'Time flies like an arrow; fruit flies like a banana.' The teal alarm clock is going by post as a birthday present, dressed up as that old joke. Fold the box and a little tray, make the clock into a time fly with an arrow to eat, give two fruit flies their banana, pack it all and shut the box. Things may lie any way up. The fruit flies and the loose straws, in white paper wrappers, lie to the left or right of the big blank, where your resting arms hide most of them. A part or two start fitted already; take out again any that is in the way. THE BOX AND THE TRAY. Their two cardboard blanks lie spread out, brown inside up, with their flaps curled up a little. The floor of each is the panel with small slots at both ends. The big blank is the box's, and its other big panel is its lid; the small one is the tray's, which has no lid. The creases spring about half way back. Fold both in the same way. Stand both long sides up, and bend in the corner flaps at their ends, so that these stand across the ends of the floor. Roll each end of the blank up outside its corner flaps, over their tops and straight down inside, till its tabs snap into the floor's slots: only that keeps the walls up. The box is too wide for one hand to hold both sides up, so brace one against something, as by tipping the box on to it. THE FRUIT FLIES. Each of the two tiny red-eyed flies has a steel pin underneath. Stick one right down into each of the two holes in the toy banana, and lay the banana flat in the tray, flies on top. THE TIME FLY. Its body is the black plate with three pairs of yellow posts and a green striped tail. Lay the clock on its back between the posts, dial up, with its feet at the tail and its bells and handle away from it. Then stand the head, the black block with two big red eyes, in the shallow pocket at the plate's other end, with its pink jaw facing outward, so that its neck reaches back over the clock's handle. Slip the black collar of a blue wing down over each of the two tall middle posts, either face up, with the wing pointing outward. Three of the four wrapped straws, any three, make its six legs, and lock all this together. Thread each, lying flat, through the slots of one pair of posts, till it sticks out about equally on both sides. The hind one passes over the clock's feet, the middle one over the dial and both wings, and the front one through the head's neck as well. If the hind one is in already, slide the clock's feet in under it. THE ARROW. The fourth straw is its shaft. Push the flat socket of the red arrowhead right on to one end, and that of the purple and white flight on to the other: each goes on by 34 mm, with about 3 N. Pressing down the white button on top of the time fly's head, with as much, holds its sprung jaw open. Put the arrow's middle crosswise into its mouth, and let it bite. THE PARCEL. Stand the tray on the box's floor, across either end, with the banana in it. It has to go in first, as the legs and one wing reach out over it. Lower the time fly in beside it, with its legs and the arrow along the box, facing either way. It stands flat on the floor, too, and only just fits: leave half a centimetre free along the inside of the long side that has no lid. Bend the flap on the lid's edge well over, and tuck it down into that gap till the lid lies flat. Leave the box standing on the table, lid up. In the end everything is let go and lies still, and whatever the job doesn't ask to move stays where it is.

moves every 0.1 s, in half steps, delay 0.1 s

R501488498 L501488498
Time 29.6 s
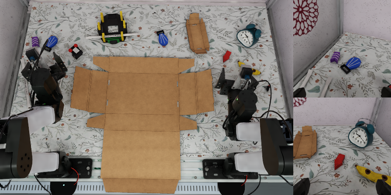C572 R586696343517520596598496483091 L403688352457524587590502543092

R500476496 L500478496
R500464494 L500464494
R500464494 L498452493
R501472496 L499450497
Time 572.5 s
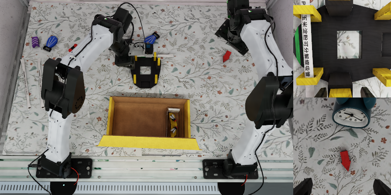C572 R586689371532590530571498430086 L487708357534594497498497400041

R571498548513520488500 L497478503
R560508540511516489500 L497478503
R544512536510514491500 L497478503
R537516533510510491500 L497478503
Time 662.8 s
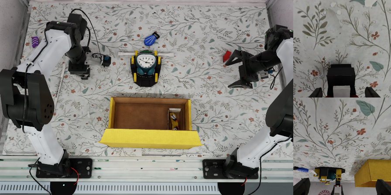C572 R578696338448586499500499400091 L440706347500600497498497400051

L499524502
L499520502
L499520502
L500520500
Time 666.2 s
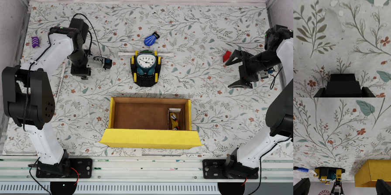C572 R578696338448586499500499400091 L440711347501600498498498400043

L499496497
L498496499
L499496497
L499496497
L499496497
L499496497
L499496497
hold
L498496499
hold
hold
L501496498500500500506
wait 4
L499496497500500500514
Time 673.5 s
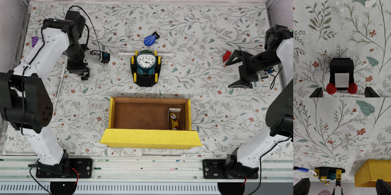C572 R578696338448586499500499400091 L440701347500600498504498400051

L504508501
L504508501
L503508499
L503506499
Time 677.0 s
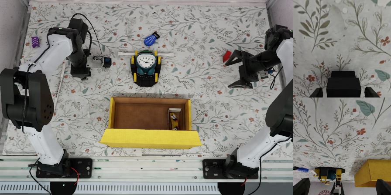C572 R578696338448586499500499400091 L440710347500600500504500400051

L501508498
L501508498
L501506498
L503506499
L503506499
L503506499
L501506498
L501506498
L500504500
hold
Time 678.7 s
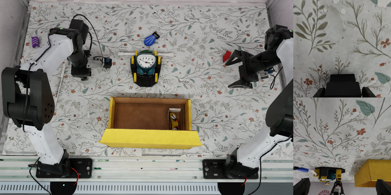C572 R578696338448586499500499400091 L440712347500600498504498400044

L502498501500500500484
L500498500500500500492
L499498502500500500492
L499498502500500500492
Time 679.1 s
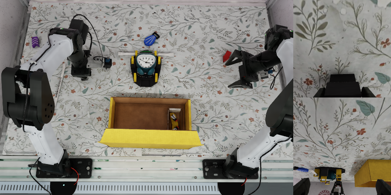C572 R578696338448586499500499400091 L440712347500600498504498400043

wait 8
L500496500
hold
L501496498
L499496497
L499496497
L499496497
L501496498
L501496498
L501496498
L499496497
L499496497
L499496497
L499496497
L499496497
L501496498
L501496498
L501496498499500502506
L499496497
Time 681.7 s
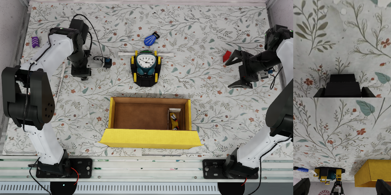C572 R578696338448586499500499400091 L440712347500600498504498400043

L499496497
L498496499
L496496499
L496496499499500502514
L498496499500500500508
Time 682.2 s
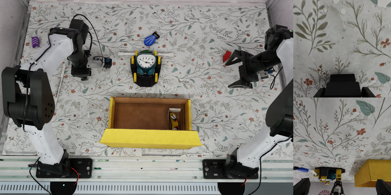C572 R578696338448586499500499400091 L440712347500600498504498400043

hold
hold
hold
hold
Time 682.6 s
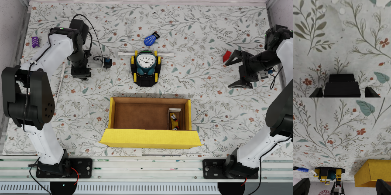C572 R578696338448586499500499400091 L440712346500600497504497400051

hold
L500492500
L499488502
L499484502
L499480502
L499478502
L499476502
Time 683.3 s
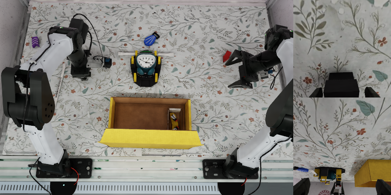C572 R578696338448586499500499400091 L440711346500600497504497400051

L501474503
L501472503
L499458502
L499444502
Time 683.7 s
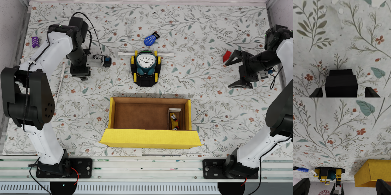C572 R578696338448586499500499400091 L440709346500600496504496400051

L499432504
L500426500
L498446495
L499468491
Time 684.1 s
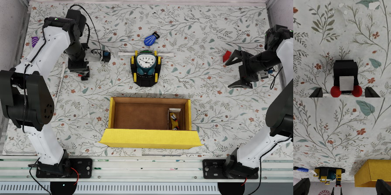C572 R578696338448586499500499400091 L440701348500600498504498400051

L498484489
L498490493
L499490497
L500490500
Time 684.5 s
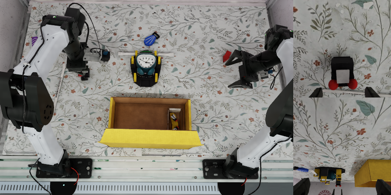C572 R578696338448586499500499400091 L440699347500600497504497400051

L500490500
L500490500
L500490500
L500490500
L500490500
L500490500
L500494500
hold
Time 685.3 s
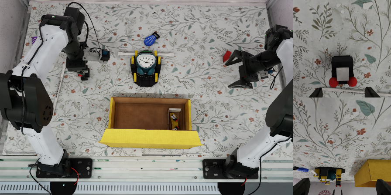C572 R578696338448586499500499400091 L440698347500600498504498400051

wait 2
L502508501
L504516501500498500500
L506522502
L503522503
L504524501
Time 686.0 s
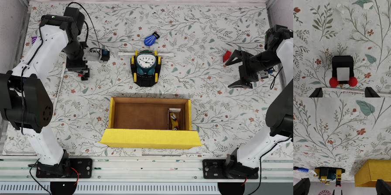C572 R578696338448586499500499400091 L440698347500600498504498400051

L506528502500496500500
L506534500
L506532500
L506526502
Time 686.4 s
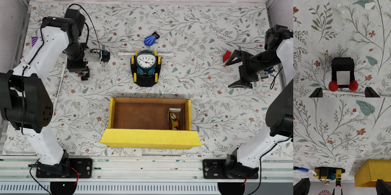C572 R578696338448586499500499400091 L440700347500600498505498400051

L505520504
L504520501
L504518500
L503518499
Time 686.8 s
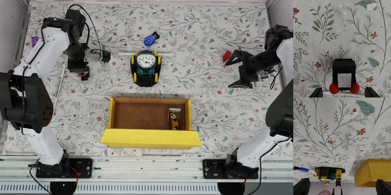C572 R578696338448586499500499400091 L440700347500600499505499400051

L503518499
L503518499
L503520499
L503520499
L503520499
L503518497
L503518497
L503516499
L503516499
L503514499
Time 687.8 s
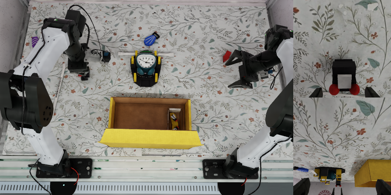C572 R578696338448586499500499400091 L440701347500600499505499400051

L503516499
L503514499
L503514499
L503514499
L503514499
L503514499
L503514499
L503514499
L503514499
L503514499
L501512498
L501510498
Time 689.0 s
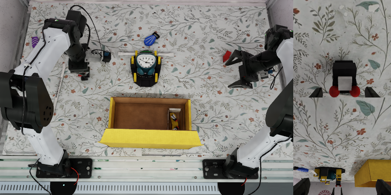C572 R578696338448586499500499400091 L441701347500600499506499400051

L499508497
L501508498
L501508498
L501520498
L498530499
L498532499
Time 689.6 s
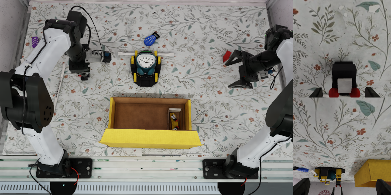C572 R578696338448586499500499400091 L441702347500600499506499400051

L499530502
L500526504
L500526504
L499526502
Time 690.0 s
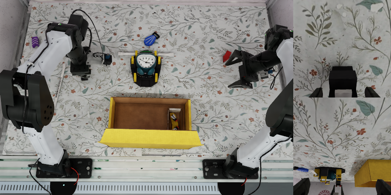C572 R578696338448586499500499400091 L441706347500600499506499400051

L499520502
L499520502
L499520502
L500518500
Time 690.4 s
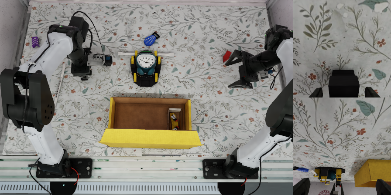C572 R578696338448586499500499400091 L441708347500600499506499400051

L500514500
L499510502
L500508500
L500508500
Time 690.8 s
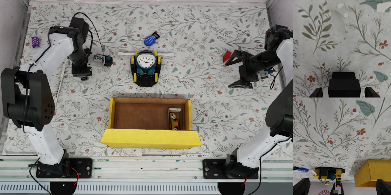C572 R578696338448586499500499400091 L441710347500600499506499400051

L500508500
L498508499
L498508499
L498506499
L498506499
L499506497
L498506499
L498506499
L498506499
L499506497
L498506499
L498506499
L498506499
L500506500
L500504500
L500504500
hold
L498506499
L498508499499498502500
L498508499
L498506499
L499502497
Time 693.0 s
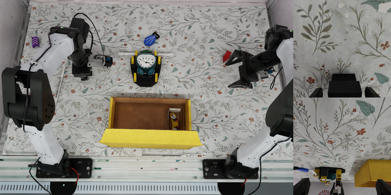C572 R578696338448586499500499400091 L441710347500600499507499400051

L499500497498502499500
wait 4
L499500497500500500492
L498500499499500502492
L498500499499500502484
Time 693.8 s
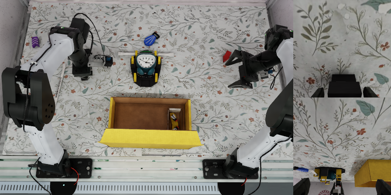C572 R578696338448586499500499400091 L441710347501600499507499400045

L498500499499500502484
L498500499499500502484
L498500499499500502484
L498500499499500502492
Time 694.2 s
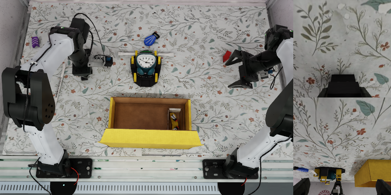C572 R578696338448586499500499400091 L441710347501600499507499400035

L507456498499494502492
L515412499499488502492
L536404505502472501490
L552418503502458501490
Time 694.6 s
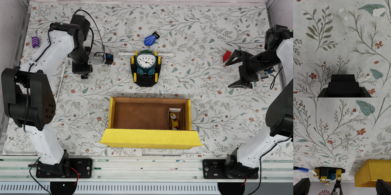C572 R578696338448586499500499400091 L443704348501600499509499400035

L560452493497446501490
L561470491495440502490
L562480496496436500490
L560484499497434501490
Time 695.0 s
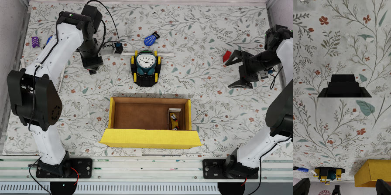C572 R578696338448586499500499400091 L453696349500600499529499404035

L562480500500434500490
L564478501502434501490
L566478501502434501490
L565478499502432501490
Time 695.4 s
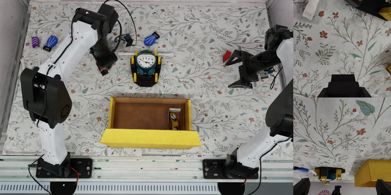C572 R578696338448586499500499400091 L464695348500600498555499416035

L565480499502432501490
L563480496502432501490
L564478494503434499490
L563478492501434498490
